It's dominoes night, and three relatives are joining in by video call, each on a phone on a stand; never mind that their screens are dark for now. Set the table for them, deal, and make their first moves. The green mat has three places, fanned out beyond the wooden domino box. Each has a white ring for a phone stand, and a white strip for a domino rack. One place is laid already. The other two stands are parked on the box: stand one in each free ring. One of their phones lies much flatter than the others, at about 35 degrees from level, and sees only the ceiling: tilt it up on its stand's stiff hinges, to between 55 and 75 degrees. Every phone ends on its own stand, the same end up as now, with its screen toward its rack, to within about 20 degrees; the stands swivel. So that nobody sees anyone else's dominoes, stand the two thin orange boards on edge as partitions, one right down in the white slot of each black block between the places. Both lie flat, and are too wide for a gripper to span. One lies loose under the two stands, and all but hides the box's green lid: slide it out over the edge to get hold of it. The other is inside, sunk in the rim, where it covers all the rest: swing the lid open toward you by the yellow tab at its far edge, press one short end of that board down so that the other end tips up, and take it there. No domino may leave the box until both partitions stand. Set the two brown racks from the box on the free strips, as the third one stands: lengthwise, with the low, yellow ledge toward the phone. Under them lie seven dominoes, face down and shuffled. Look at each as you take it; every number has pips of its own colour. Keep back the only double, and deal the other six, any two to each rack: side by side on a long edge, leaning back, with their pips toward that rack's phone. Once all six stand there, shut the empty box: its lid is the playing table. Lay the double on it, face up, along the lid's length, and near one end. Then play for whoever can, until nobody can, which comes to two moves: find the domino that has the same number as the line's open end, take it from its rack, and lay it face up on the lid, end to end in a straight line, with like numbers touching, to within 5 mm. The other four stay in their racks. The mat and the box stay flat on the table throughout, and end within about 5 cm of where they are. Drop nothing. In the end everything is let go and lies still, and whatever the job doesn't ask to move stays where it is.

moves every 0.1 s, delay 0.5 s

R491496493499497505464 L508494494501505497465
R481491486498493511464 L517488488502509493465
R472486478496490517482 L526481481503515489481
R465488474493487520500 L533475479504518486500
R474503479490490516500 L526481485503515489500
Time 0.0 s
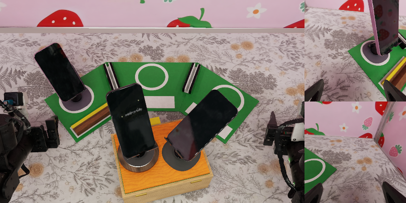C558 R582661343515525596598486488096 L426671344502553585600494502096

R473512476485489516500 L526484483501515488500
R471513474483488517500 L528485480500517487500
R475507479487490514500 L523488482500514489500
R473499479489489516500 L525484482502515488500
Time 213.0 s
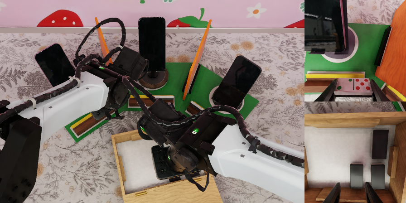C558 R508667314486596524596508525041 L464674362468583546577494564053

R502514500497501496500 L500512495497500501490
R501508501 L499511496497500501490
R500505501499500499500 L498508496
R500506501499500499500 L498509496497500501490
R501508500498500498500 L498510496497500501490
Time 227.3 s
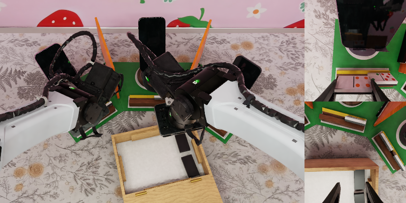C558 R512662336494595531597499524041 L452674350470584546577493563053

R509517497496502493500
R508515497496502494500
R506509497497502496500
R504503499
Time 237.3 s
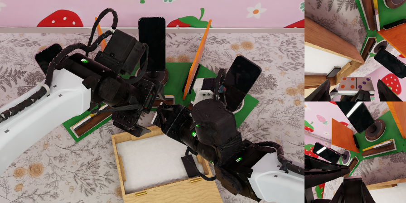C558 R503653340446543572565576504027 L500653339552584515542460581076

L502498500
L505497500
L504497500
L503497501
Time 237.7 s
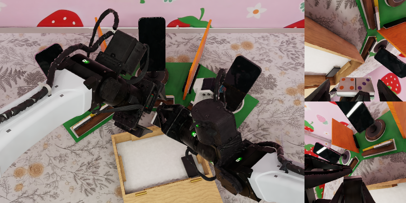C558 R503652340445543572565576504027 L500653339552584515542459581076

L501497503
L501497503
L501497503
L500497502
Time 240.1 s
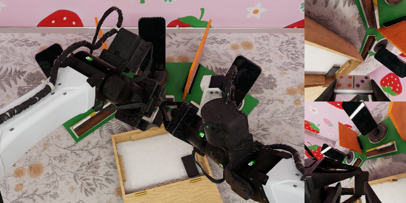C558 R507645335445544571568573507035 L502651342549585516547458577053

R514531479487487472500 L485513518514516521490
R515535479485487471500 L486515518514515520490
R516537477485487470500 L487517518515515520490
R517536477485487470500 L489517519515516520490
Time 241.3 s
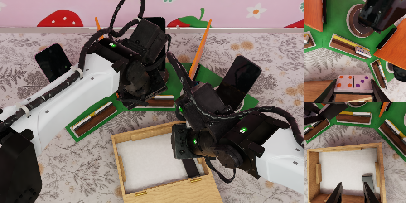C558 R514658322474589537596518524035 L494661358515591538592473529053

R510510495497499493500 L492512519512509511490
R509510495497499494500 L493511516510506508490
R508510495497500494500 L494511513508505506490
R506510496497500495500 L495511511506504505490
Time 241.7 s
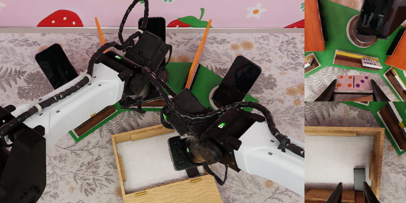C558 R517664318486595529595505529035 L492667363507588546598485514053

R505508497497500497500 L496511510506503504490
R503505498 L495511509505503504490
R501502499 L494511508505502504490
L494508507504501503490
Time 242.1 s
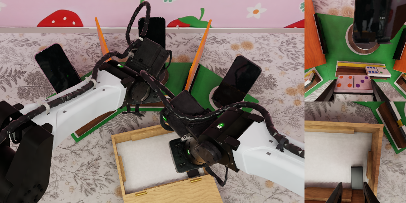C558 R518665318489595528595502530035 L491671366505585553600492503053

L494506506504500503490
L495504505503499502490
L494505505502499502490
L495505504
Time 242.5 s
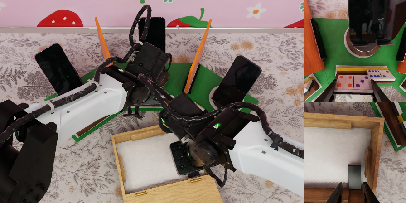C558 R519667317491596527595500531035 L492673367505583555600495499053

L495505504
L495503503
L495502503
L497501502
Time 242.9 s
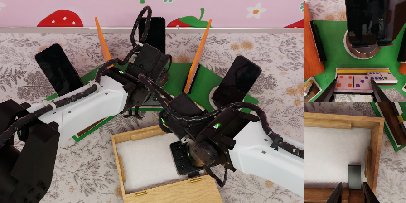C558 R519667317491596527595500531035 L491674368504583556600496498053

hold
hold
hold
hold
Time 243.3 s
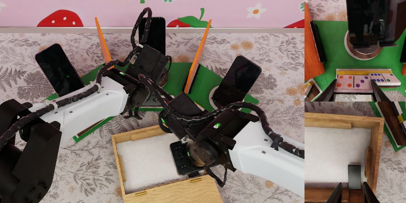C558 R519667317491596527595500531035 L491675368503582557600498498053

R500509499498500498500 L499506499499501500490
R501515498497500496500 L498510500498502501490
R501519498496499495500 L497513500497502501490
R501515499497500496500 L498511500497502501490
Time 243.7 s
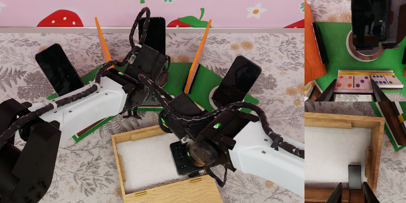C558 R519667317491596526595500531035 L490675369503582558600498499053

R501511499498500497500 L499509499498502500490
R501508500498500497500 L501506499
R501508500498500498500 L502506498498502499490
R501508499498500497500 L502507498
R501507500 L502508498497501500490
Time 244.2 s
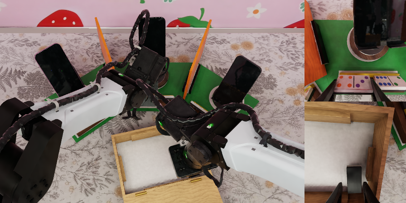C558 R520672316496598521595497531035 L489678369501583556600500498053

R501507500499500498500 L502508498
R500504500 L502506499
R500502500 L503504499
L503504499
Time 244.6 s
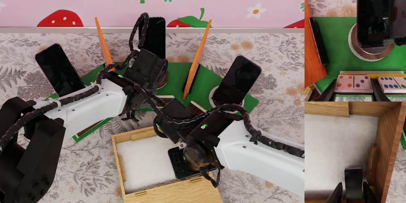C558 R520675315498598519595496531035 L488680369501583555600501497053

L502504499
L502504499
L503504499
L503504499
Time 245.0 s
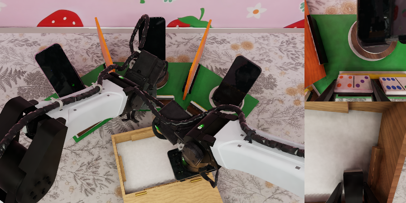C558 R520677315499598518595495531035 L488681369501583555600501497053

L502503498
L501504497
L501503497
L500503497
L500503497
L500503497
R500500501500500500484 L500503497499501500514
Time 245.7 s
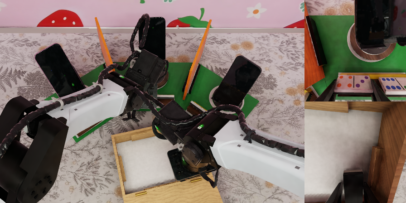C558 R520677315499598518595495531035 L489681369501583555600501497053

R500500501500500500484 L500503497499501500511
R500500501500500500492 L499502498499500500507
R500500501500500500493 L498499498
R500500501500500500493 L499499498
R500500501500500500493 L498499498
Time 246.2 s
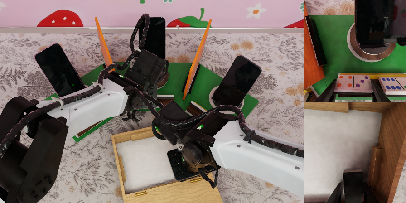C558 R520677315499598518595495531028 L489681369501584555600500497056

L498499498
L498499498
L498499498
L498499498
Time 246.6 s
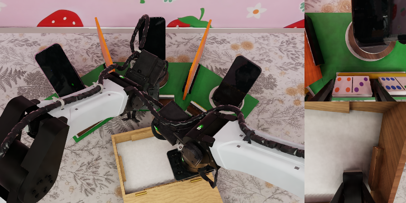C558 R520677315500598518595495531027 L489682369502584554600499497064

L499499498
L498499498
L498499498
L498499499
L499498499
L499498499
L499498499
L499498499
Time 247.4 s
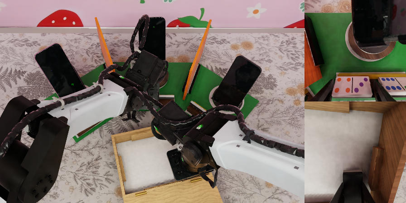C558 R520677315500598518595495531027 L489682369502584554600499497064

L499498499
L499498499
L499498500
L499498500
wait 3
L501499502
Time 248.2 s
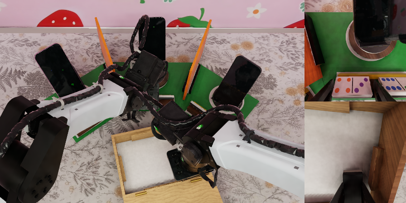C558 R520677315500598518595495531027 L489682369502584554600500497064

L500499502
R499488499 L501487503503500499500
R498476499 L503475505505500497500
R496462499 L504462506507500495500
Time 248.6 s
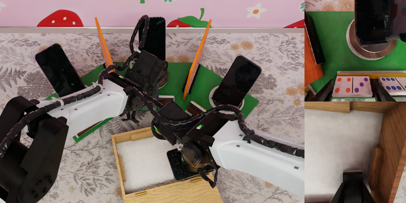C558 R520677315500598518595495531027 L489682368502585553600500497064

R495453498501500501490 L506451509509500493500
R494454497506501507490 L511444503506501487513
R493457496511501512504 L514443494502501482513
R492462497516502517500 L514448485496501477507
R489468500518502520490 L513454479492501474500
R485474505520502522490 L511462477489501473500
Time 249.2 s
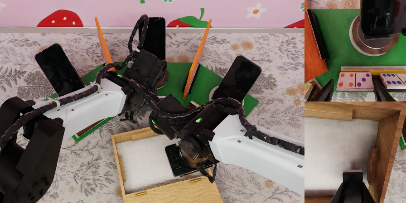C558 R518670317499598518595495532026 L487678366501585552600501497064

R482474510521503524504 L511467476487501472500
R479472512523503525500 L512468478487502472500
R477468514524503527490 L512467480487503471500
R477466515524503528490 L512465482487503471500
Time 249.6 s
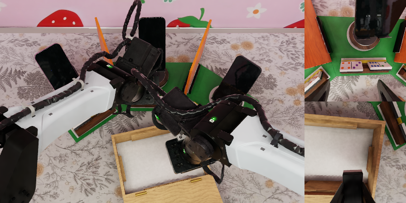C558 R517661315489595528595502532026 L489664361513587548599487496076

R477464515525503528504 L511464483488503470500
R477462515525503528500 L511464483488504470500
R477460514525503529490 L511463483488504470500
R478457514525503530490 L511462485488504470500
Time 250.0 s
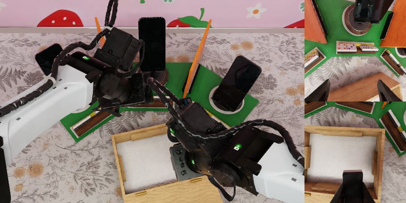C558 R514658316471584545593514534026 L487658351533589532594465502076

R478454514526503531504 L511461484488505470500
R478451513526503531500 L510460482488505470500
R479448512526502532490 L509459481488505470500
R480446512527502532490 L509459479489505470500
